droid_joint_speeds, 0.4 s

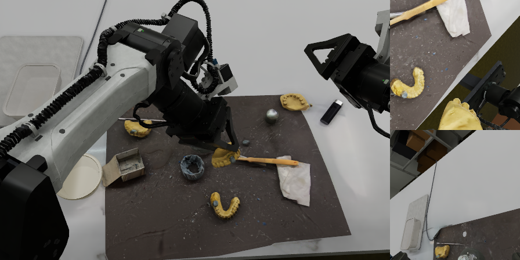R joints -16 71 61 -23 -40 29, 371 -214 270, 79 44 -42, 2 -70 -71, 79. L joints -29 103 90 -69 40 -6, 265 -48 180, -21 -62 -76, -35 -67 65, 36. Camera -16 7 702, 51 -1 -86, -1 -100 0

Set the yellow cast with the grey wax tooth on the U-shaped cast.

[0.00, 0.00, 0.00, -0.01, 0.01, -0.01, 0.15, -0.08, -0.05, -0.06, -0.02, -0.23, 0.65, 0.67]
